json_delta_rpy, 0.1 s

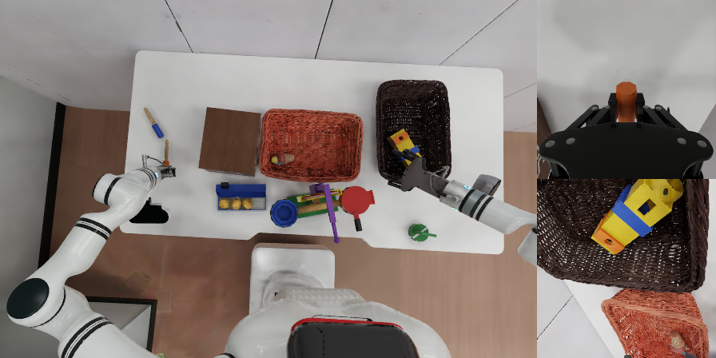R 386 -193 190, 47 64 -61, -87 26 -41, 58. L 361 433 61, 25 7 -97, -3 100 7, 17. Camera 275 115 955, 8 1 -100, 5 -100 -1

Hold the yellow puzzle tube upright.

{"right": {"position": {"x": 4.7, "y": -4.7, "z": -4.8}, "rotation": {"roll": -0.7, "pitch": 2.5, "yaw": -3.3}, "grip": 1.00}, "left": {"grip": 0.00}}
